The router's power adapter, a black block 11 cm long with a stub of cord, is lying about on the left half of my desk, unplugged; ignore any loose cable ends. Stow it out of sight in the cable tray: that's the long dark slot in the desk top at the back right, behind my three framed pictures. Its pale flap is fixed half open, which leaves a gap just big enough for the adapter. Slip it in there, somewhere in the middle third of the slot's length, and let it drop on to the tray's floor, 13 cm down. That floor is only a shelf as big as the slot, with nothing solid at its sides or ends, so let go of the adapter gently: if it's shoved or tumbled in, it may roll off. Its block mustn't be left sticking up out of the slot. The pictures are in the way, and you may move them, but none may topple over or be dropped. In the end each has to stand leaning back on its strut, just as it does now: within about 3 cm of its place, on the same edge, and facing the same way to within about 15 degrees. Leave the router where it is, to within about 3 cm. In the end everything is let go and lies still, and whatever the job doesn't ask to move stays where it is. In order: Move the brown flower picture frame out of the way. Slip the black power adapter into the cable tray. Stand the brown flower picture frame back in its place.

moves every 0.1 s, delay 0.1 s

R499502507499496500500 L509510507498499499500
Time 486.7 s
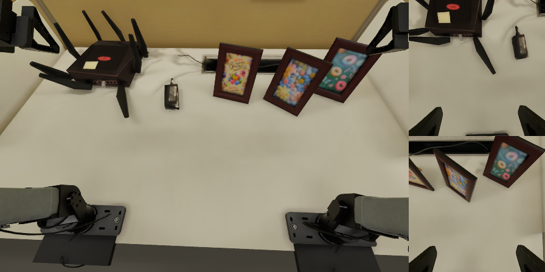C558 R585551331500589546600502497092 L410553335504589546600499494092

R498503513498491501500 L517520514497499498500
R496504519497487501500 L523527521495498497500
R495497515500488501500 L516520515496496497500
R495493515502488500500 L516519515496495498500
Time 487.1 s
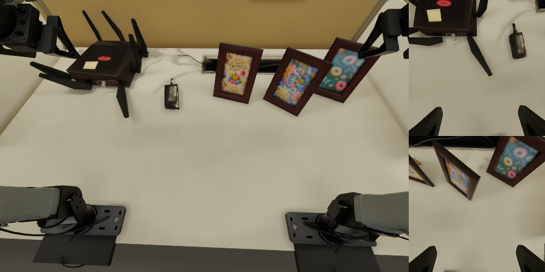C558 R584556335495592540600503504092 L416561340506591541600497492092

R494491517503486501500 L518520517497494498500
R494494521502484501500 L523526521496494498500
R494495516502487501500 L516521514496494498500
R494495516502487502500 L516520514497494498500
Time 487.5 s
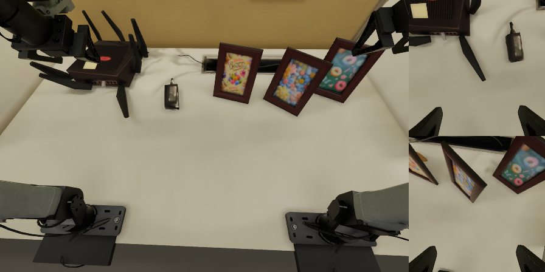C558 R584557340490592537599505515092 L423568345507593537600495494092

R494494517503486502500 L518520518498494498500
R494496521503484502500 L523526521496495498500
R495497515502488502500 L517522514496495499500
R495497516503487502500 L517521514496495499500
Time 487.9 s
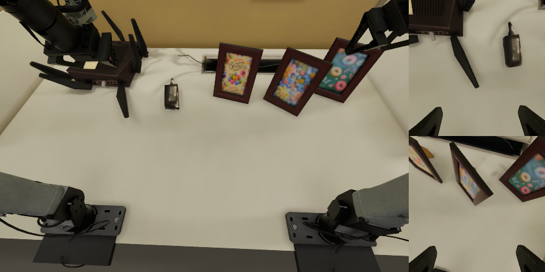C558 R583559344484593533596508526092 L429576350507594533600494497092

R495496517504486503500 L519520518497495499500
R495498521504485503500 L524526522496495499500
R496497516503488503500 L517518517498495499500
R496498516504488503500 L518515518499495499495
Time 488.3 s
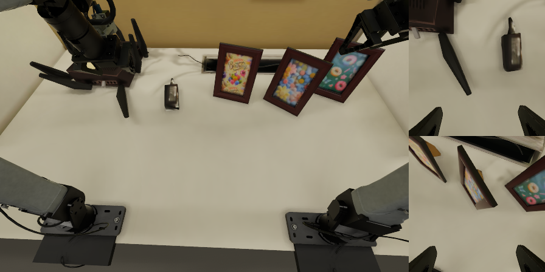C558 R582561349478593530593511536092 L435585355506596527600494499092

R496498517505487503500 L520514521500495500495
R495500520504485504500 L525521525499495500500
R496499515504488503500 L519512521500496500500
R496500516504488504500 L519509523502495499500
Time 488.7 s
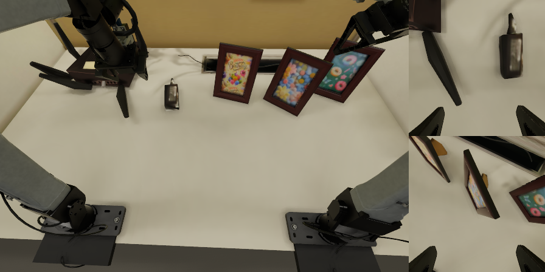C558 R581564353472592526588514546092 L441595359504598522600496501088

R496499517505488504500 L522508527503495499500
R496502520506486505500 L527515530501495500500
R497501515505489504500 L521511523501496500500
R496503515505488505500 L520511523502496500500
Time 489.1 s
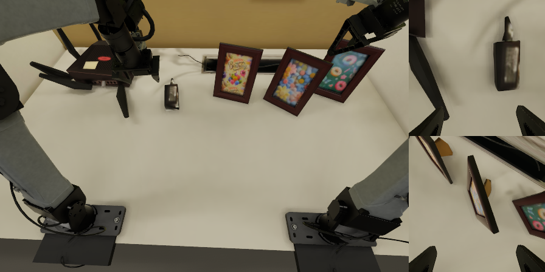C558 R580568357466591523582516555092 L448602364503598519600497503088

R495503518506487505500 L522510527503495500500
R494506520506486506500 L526514530502496500500
R495505516505488505500 L521512523501496500500
R494504513505489505500 L518510520502496500500
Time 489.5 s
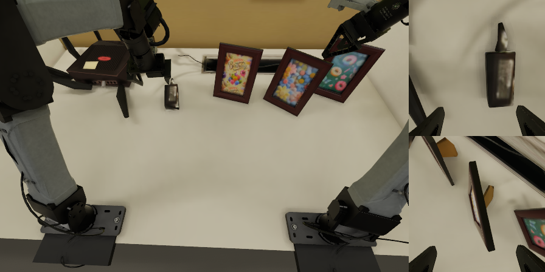C558 R580572362460590520575519564092 L454609370501599517600498505088

R494502512506490505500 L516504520503496500500
R493502512506491505500 L516504519503496500500
R494502511505492504500 L515505516502497500500
R494500510505492504500 L512504514502497501500
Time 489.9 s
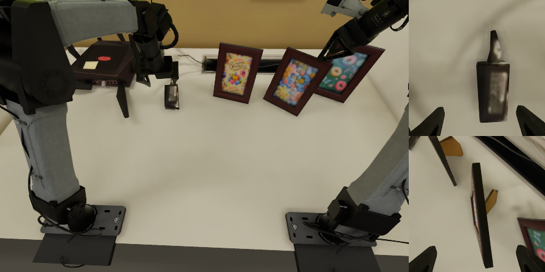C558 R578576363456588517569521569092 L458612374500599517600499507088

R494499511505493503500 L510501513502497500500
R494498510505494503500 L510500511502498500500
R495497509505495503500 L509500510502498500500
R495497509505495503500 L510500510
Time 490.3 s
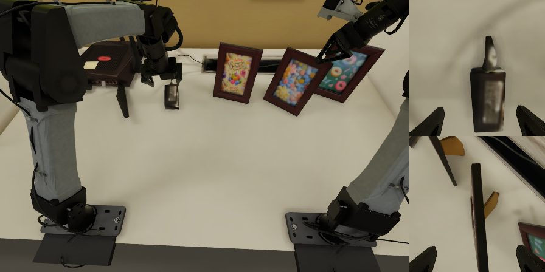C558 R578578365454587516566522572092 L459614376499599516600499508088

R495498509505495503500 L510501510
R496497509505496503500 L508499509
R496495508505496502500 L506497507
R496494507505497502500 L505495507
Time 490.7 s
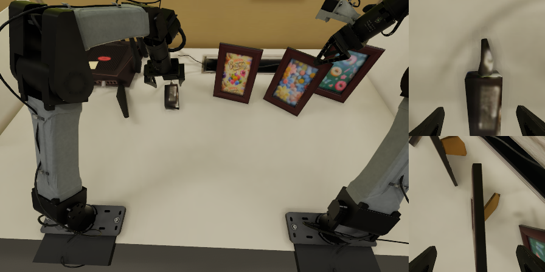C558 R578579365453587515564522573092 L461616377499599516600500508088

R497493507505497502500 L505495506
R497493507504498502500 L505495506
R497493507504498502500 L505495506
R497495505503498502500 L504496505
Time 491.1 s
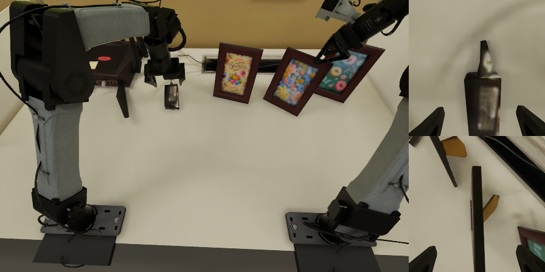C558 R578578366452586517564521574092 L461615378499598517600499509088

R497497503 L502499503
R498499501
hold
hold
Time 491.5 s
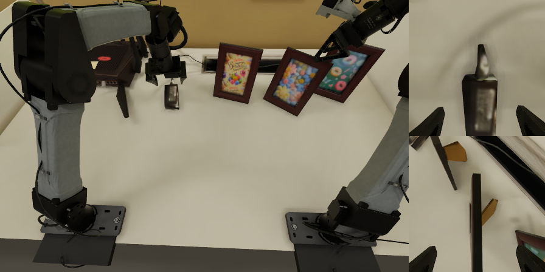C558 R577577367451585518562520576092 L462615378499598518600499509088

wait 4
R493509502 L500505501
R487519504501500499500 L500510502
R480528502500499499500 L500516503500499501500
R477524496 L499520502
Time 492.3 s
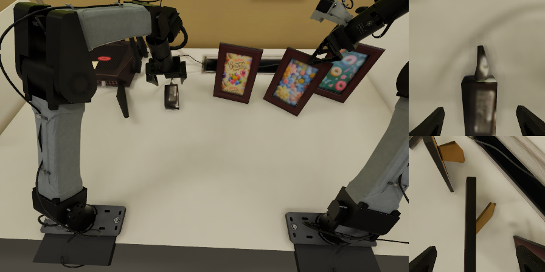C558 R574586370450585517560519577092 L462616379499598519600499510088

R486506494499502499482 L499522501
R494493492498503500482 L498523499
R501487494498503501475 L497526497
R502487495497503502482 L496528496497499501500
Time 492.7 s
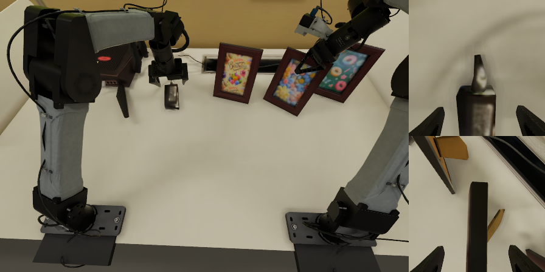C558 R570590369449585513559523577066 L463620382499598521599499510088

R502487499498503503474 L496523495497499501500
R502494501497502504482 L495516494497499501500
R502500501496502503472 L495511494497499501470
R502502501497502502479 L496510494498499501470
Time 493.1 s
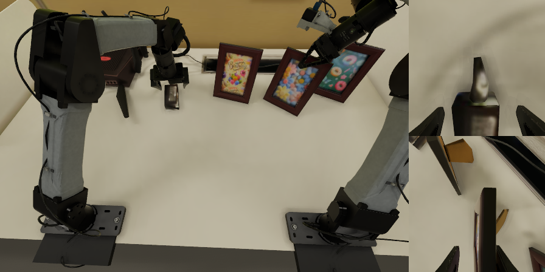C558 R569587369447584511558527577029 L463623382499598520599499510072

R503500500499502501491 L496510495498499501486
R503498499 L496510494
R503498499 L497507495
R503498499 L498504497
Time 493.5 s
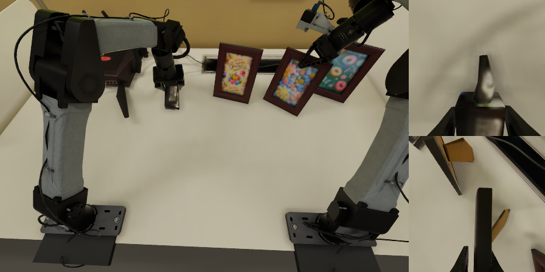C558 R569587369447584511558527576020 L462625381498598518599500511058

R503498499500502500480 L499501499500500500460
R502499499500501500480 L499501500500500500460
R501499499500501499488 L499500500500500499460
R501499500500500499488 L500500500500500500460
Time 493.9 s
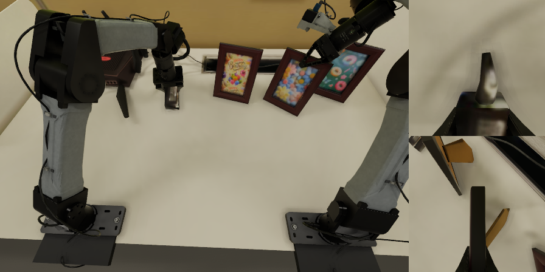C558 R569587369446584511559528575013 L462626380498598518599500511051

R501499499500500499488 L500500499500501500460
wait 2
R496487493 L500478499
R491476487 L500455498
R491476488 L501456502
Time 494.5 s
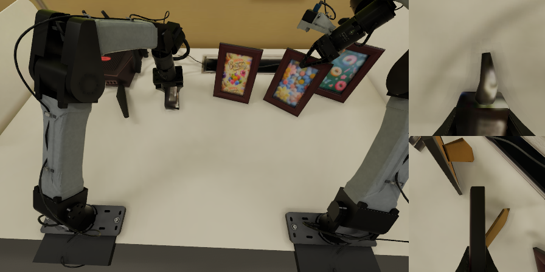C558 R569587367446584508560531574013 L460625377495599512599504511051

R494477494504500499490 L506460513507500496490
R495479498505500500490 L507468515508500496490
R494483499504500500490 L506472511506501497490
R494485499504500500490 L506472511506501497490
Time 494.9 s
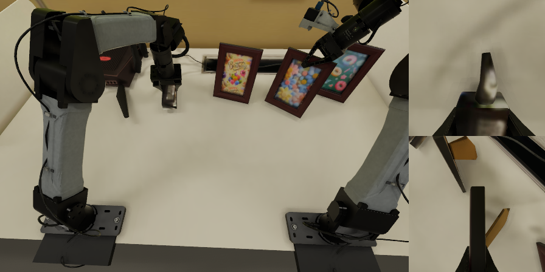C558 R569585366447584509560530574013 L461622378495599513599503511051

R495485499504500500490 L506472511506501497490
R495486499504499500490 L504478508505501497490
R495491500 L503484504504501498490
R496496501 L501487502
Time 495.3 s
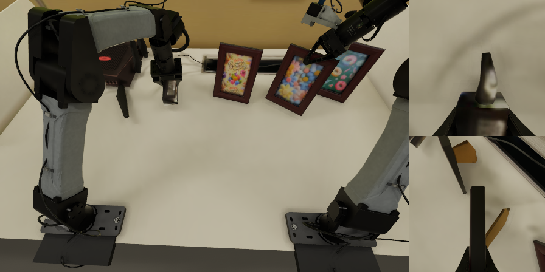C558 R569581365448584512561527575013 L462618380497599516599501511051

R497499501 L501488502
R498499501 L501489502
L501492501
L500496501
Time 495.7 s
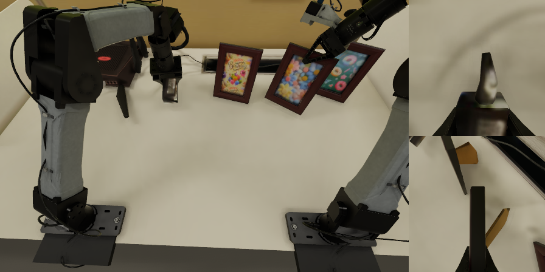C558 R568581365448584511560527575013 L462615380498598518599500511051

hold
hold
hold
hold
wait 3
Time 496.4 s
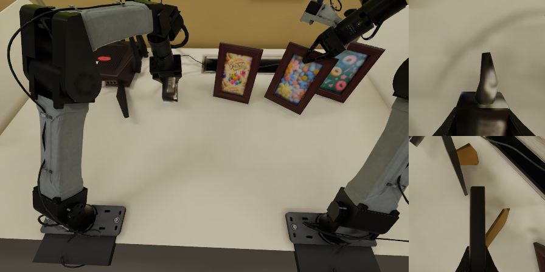C558 R568581366447584512560527575013 L462615380498598518599500510051

R506497487500504501490 L505496498503498499490
R512493474500508501490 L510492496506496497490
R515491465499510501490 L511490494507494496490
R522491463499514501490 L512490489506493496490
R527497464498516501490 L513494488506493495490
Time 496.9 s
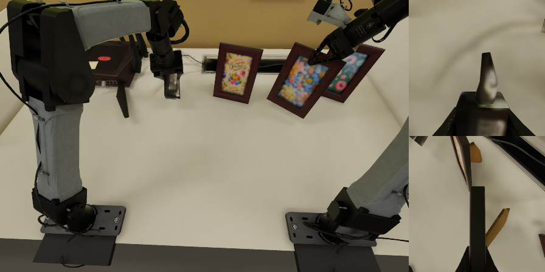C558 R570576357448583518565526572013 L466610381503596527599493512051

R526503465496515502490 L511498489505492495490
R528506467496516502490 L510499488505492495490
R530508468497517502490 L511498488505491494490
R529509472497516501490 L510498488504492494490
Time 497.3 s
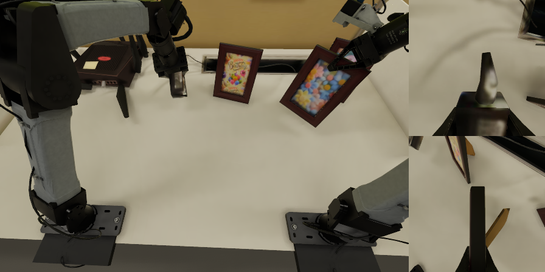C558 R579574346451583526576526560013 L471606379509593536598485516051

R531509473497516501490 L511497489505492494490
R533511473497517502490 L512498489505491493490
R530513476496515502490 L510500489504492494490
R531516476496516502490 L511501489504492493490
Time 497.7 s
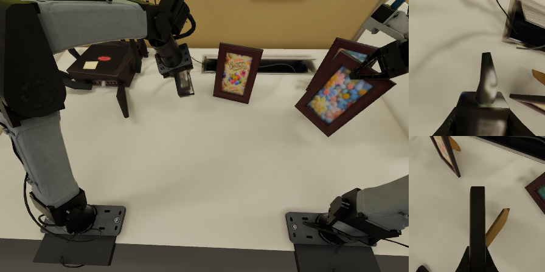C558 R589573338456583534585527545013 L476602377515589544595475519051

R531520475497516502490 L513500489505491492490
R527520477497514502490 L510502490504492494490
R517529484497509502490 L512501488504492493490
R509540491497505502490 L514500489506491491490
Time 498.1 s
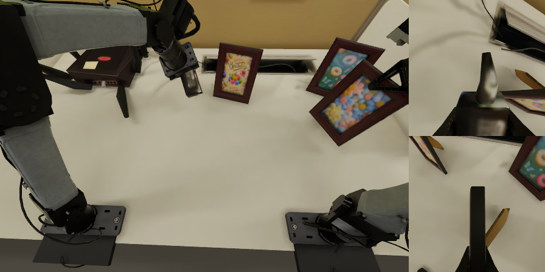C558 R597577333462583541591526533013 L482599376521583551591464521051

R504537492496503503490 L517499487507490489490
R501528492495503503490 L519499486506490488490
R502518494496502502490 L518500486506490487490
R502514494497502502490 L518502487506490487490
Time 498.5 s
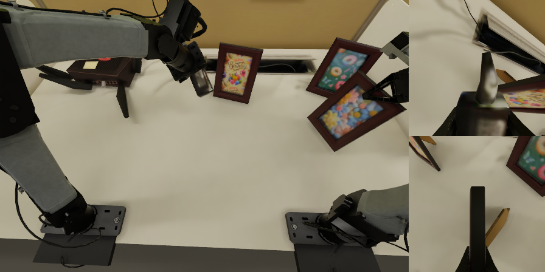C558 R598583333462583541591526532013 L491595373529573562584449521051

R502513494496502502514 L517504487505490487490
R501513494496502502514 L518504487505491487490
R502513494497502502533 L518504487504491485490
R502514493496502502522 L518504487504492484490
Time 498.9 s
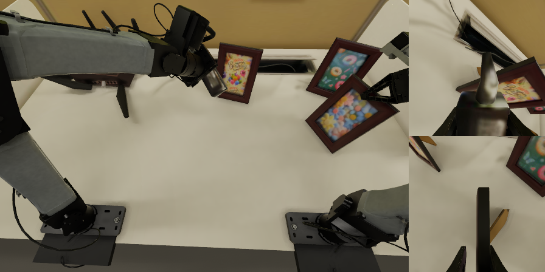C558 R598583333461582541591527532037 L500593370537562570573435519051

R507500488496502501515 L514504488502493485490
R513484484497501500506 L511506489501493487490
R518470482 L510506490501494488490
R518474493503498496500 L505506493500495492490
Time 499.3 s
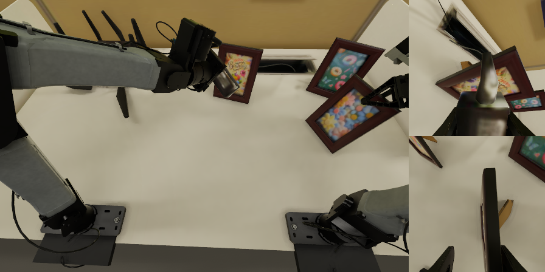C558 R600580327459583539591532526052 L506591368543551574561423517051

R517475493503496496505 L506507492499495492490
R515473489501496498505 L508507493500495490490
R521466488502497497500 L512506491501496488490
R517479494502496497500 L507511492499497492490
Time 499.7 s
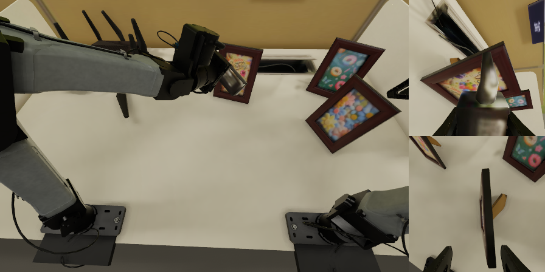C558 R604569322461583540591531526057 L511588366548543577551416515051

R504486497502503498500 L509514491498497491490
R491488497502510502500 L514513490499497487490
R477491498503517505506 L520512488500497483490
R467495501504521508506 L523518486498498483490
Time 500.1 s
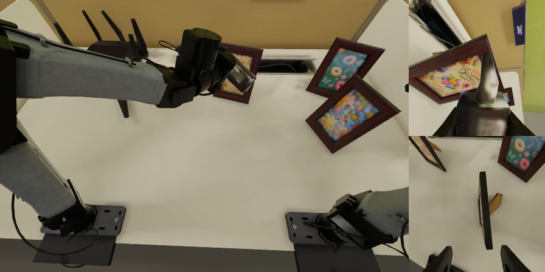C558 R604564321466582546594527521060 L517582364554530579536407510051

R462501502504522514505 L522527487496498484490
R460505504503523519500 L521532488494498485490
R460506504503522522500 L521533489494499485490
R460506504502521524500 L522530489494500484490
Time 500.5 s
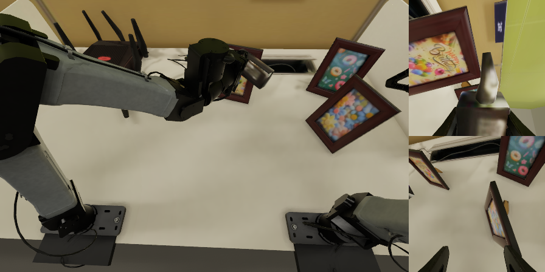C558 R592564322470574561594534504064 L526578360560514579515401506051

R461505503502519526500 L522529489494501483490
R461506503502518528500 L522528488493501483490
R462507503501515530505 L523526489493502483490
R462507502500514531505 L525523489493503482490
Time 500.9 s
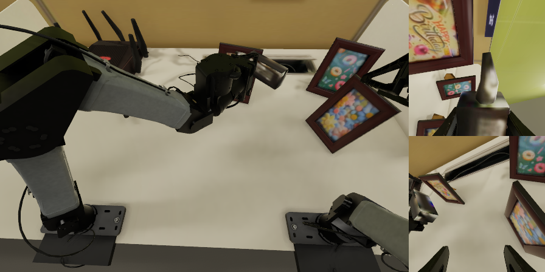C558 R580564324467560573585553494067 L533578356564501577494400507051

R464508502499511532500 L527518490494503480490
R465508501497510532500 L528513491494504479490
R477508501495507524500 L520512494495503485490
R480509501494506523500 L518512495495503487490
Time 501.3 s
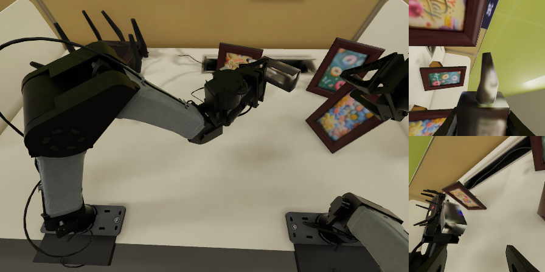C558 R569564324459547578567574491069 L541578353566490574475404509051

R482508503495504520500 L518512496495503487490
R480509502496503520500 L519512495495503486490
R487508501495503515500 L516516495495503491490
R489508501494503513505 L510518497496502495490
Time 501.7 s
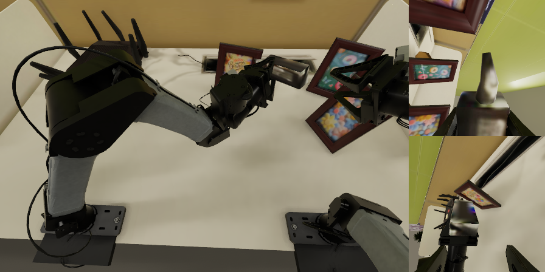C558 R564565325453539579553584490069 L545576352566483573463408511051

R491507502496502511505 L506517499497501497490
R490507502496501510500 L505516500497500498490
R491508502496501510500 L505516500497500499490
R491508502496501509500 L505517500
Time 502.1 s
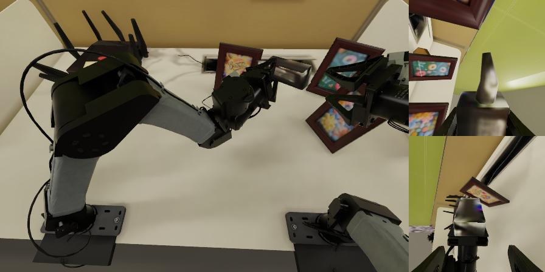C558 R561565325450534579545589490073 L545577352565482574461409512051

R491508502496501509500 L504515499
R493507502496501507500 L503510499
R496507502496501505500 L501502500
R499507502497501502500 L501498500
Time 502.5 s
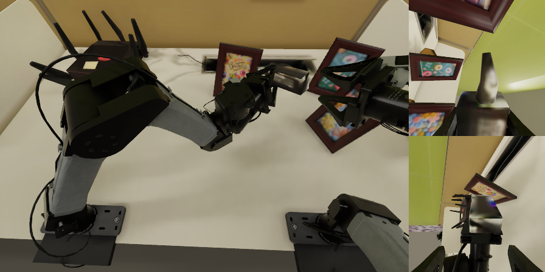C558 R559565325447531579537592489073 L546581351566484574462409514051

R500507503 L500498500
R500507503
R500507503
R501505502
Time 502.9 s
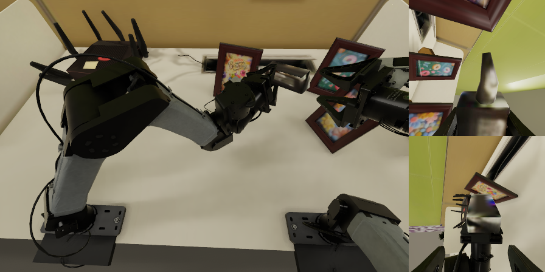C558 R558565325447531579537592488073 L546581352565483574461409514051

R502503502
R502502502
R502502501
R501502501
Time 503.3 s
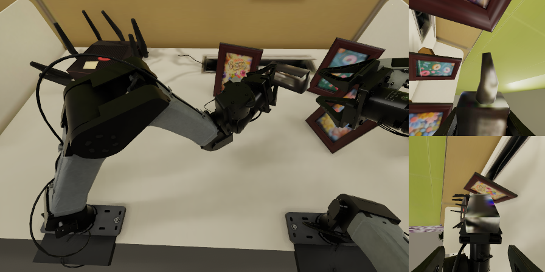C558 R558566325447532579537592488073 L546581352565483574461409514051

hold
hold
hold
hold
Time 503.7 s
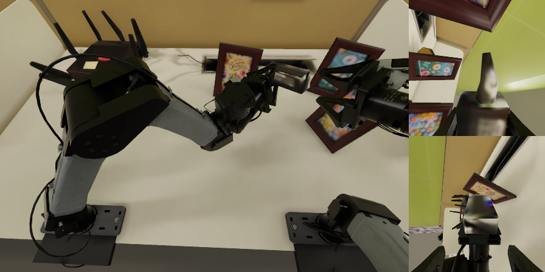C558 R559566325448532579537592487073 L546581352565483574461409514051

R495508512
R490516523499499501500
R489523525496500502500
R492522522494502502500
R493514519496503501500
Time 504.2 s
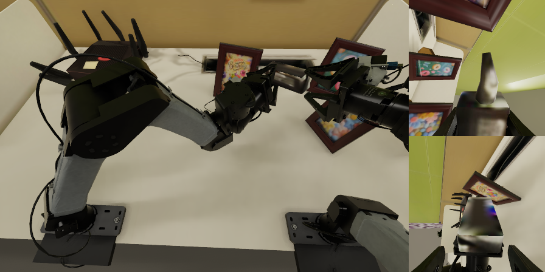C558 R554572333444532577538592489073 L546581351566483574461409514051

R495507514498503501500
R497505510498503501500
R500504505498503501486
R501502503499502501486
